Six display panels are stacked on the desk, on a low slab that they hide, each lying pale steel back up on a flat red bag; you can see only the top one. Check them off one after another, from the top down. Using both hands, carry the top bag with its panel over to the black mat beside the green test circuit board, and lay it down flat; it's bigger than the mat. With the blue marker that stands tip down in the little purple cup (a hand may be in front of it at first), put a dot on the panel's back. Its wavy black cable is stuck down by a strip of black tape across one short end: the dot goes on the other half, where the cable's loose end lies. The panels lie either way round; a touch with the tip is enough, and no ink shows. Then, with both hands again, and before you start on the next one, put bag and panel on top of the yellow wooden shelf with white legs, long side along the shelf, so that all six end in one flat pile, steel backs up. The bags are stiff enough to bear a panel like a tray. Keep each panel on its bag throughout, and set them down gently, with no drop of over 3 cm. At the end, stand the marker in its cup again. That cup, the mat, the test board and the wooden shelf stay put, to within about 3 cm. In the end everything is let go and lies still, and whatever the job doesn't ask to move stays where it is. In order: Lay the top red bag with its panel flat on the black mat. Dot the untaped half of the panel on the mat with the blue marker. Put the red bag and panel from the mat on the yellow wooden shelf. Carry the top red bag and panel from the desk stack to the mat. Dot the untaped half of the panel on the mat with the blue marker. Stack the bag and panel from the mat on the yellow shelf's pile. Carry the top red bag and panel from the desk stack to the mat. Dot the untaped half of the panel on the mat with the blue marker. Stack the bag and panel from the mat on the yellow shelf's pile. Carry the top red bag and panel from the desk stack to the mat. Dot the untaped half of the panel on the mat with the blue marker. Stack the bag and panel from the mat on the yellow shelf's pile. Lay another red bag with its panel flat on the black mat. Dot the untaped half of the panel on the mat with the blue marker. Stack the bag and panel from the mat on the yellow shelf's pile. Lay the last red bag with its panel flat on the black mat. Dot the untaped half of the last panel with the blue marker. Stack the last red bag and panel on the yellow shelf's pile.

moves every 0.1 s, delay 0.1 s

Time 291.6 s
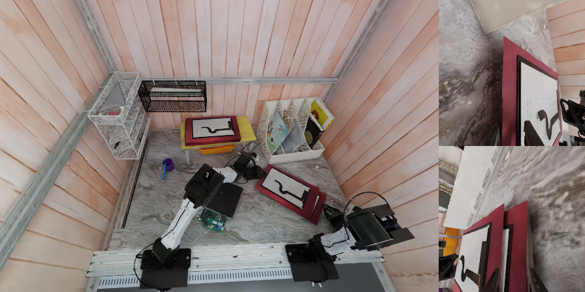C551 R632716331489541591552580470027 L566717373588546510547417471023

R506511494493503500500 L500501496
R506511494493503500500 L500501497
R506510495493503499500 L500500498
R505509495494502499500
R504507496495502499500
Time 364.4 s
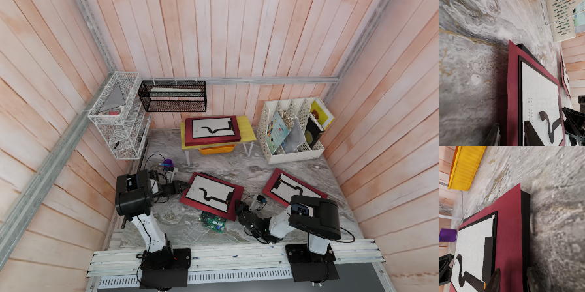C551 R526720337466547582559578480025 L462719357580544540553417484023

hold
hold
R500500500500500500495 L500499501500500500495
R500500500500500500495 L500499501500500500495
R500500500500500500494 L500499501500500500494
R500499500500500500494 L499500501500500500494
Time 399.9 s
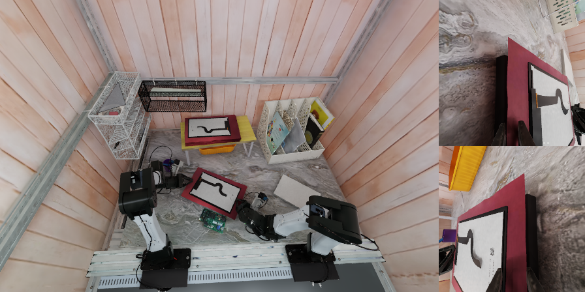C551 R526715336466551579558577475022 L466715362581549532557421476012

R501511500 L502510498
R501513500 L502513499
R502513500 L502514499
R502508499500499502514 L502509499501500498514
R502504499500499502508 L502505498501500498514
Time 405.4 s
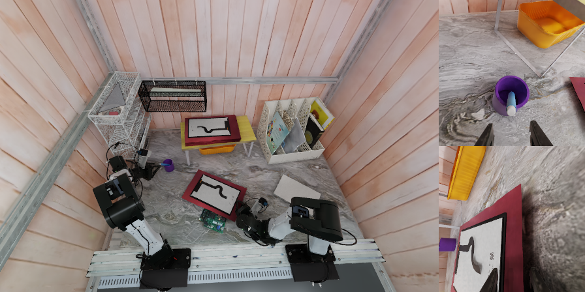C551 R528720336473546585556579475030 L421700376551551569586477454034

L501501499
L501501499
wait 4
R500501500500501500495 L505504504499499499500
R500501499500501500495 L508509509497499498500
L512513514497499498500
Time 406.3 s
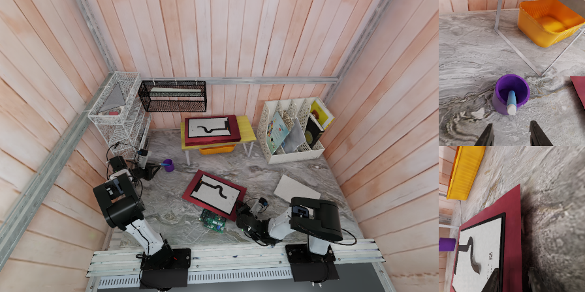C551 R528720336473546585557578475025 L421701376551552569586476454034

R498500499 L515515517
R498500498 L514510519501500500500
R498500498 L511506518503501501500
R498500498 L506503513
R498500499 L503500509
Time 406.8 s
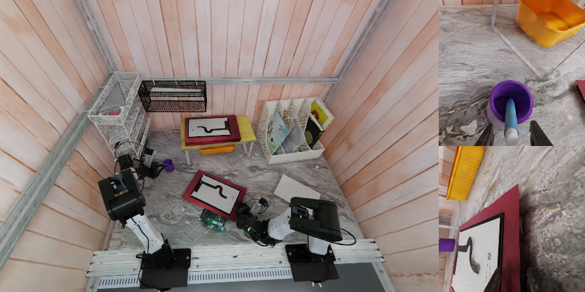C551 R528720336474546585557579475025 L426706381553552567584474453034

R498500499 L501498506
R498500499 L501497506
R498500499 L502497505
R498500499 L502498505
L502498504500499500494
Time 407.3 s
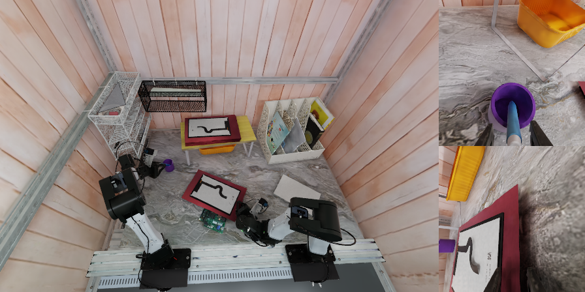C551 R528720336474546585556579475025 L426706382553552567585475453034

L501498503500499500494
L500499502500500500488
L499499501501500500488
L500499500500500500488
L501501499500500500490
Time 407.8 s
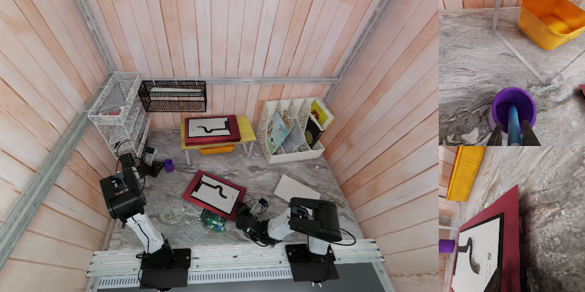C551 R528720336475546585556579475025 L426706383552551568585476453015

L501501499500500500491
L501501499500500500494
L501501498499500500494
L501501498499500500495
L501501498499500500495
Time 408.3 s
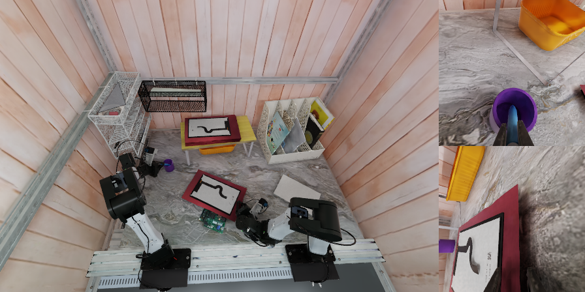C551 R528720336475546585556579475025 L426705383552551568585476453010

L499489497501501500504
L497478496502501501500
L494465495
L493452495
L487445497501499504500
L484447495498496505500
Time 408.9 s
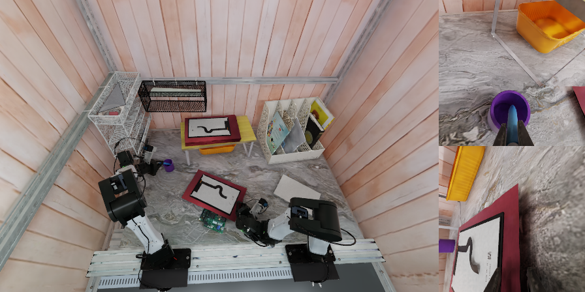C551 R528720336474546585556579475025 L424697383552552568585476454010

L497456486491493506500
L509464478484490506500
L524477473483490507500
L534486474485491507500
L534495474487492507500
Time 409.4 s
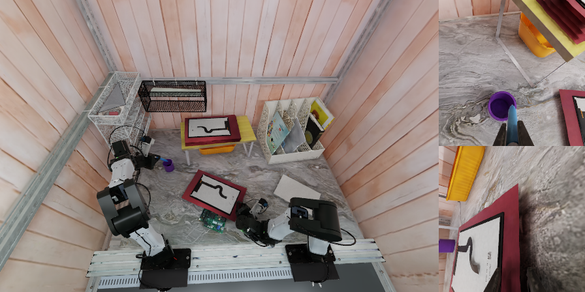C551 R528720336474546585556579475025 L430683378542564564590479462010

L532504472487491506500
L530504474488490506500
L529502477490490507500
L530498478492491507500
L529498478492491507500
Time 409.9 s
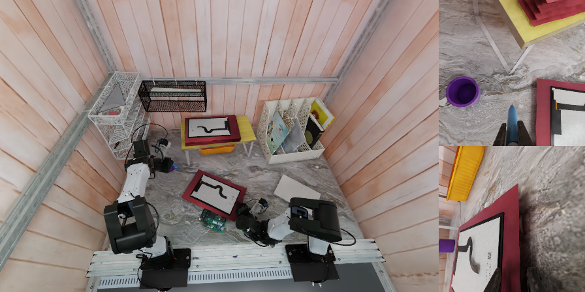C551 R528720336474546585556579475025 L447684370534576556593480470010

L526499479492491506500
L527500479492491506500
L527501478492490506500
L523501480493491506500
L522500480493491506500
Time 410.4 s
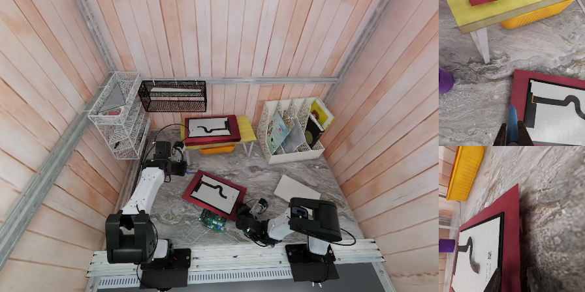C551 R528720336474546585556579475025 L463684363527583549595484474010

L523499480493490506500
L519498483494491506500
L523494483495491505500
L524491485496490505500
L521491489496490505500
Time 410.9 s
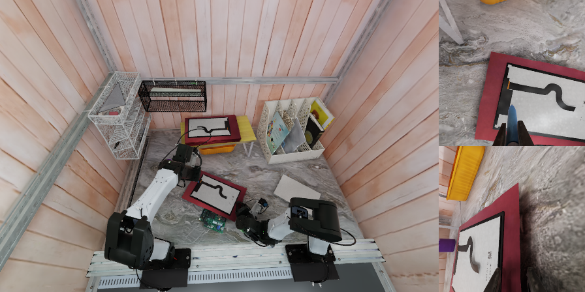C551 R528720335474546585556579475025 L476686355520589541597488480010

L524494487495491505500
L524498486493491506500
L523500485493491506500
L526499484493492506500
L526499483492491506500
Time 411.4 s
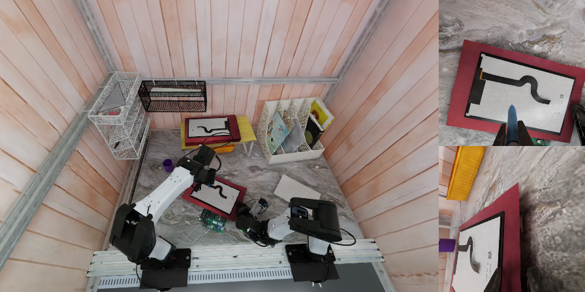C551 R528720335474546585556579475025 L491686349515593533598490483010

L526499483492491506500
L525503481492494507500
L523507479491496509500
L520508480492498510500
L512514484494498508500
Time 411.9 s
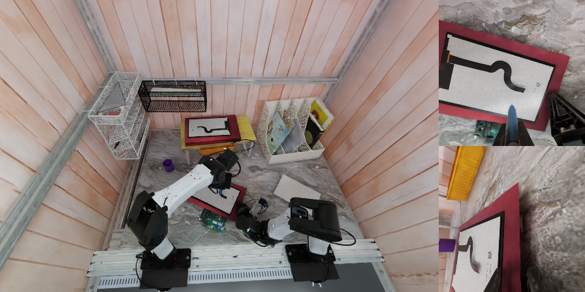C551 R528720335474546585556579475025 L506688342509597523599494485011

L503518489497497507500
L497519492499497506500
L495522496499498505500
L496521499500499504500
L497517501501499503500
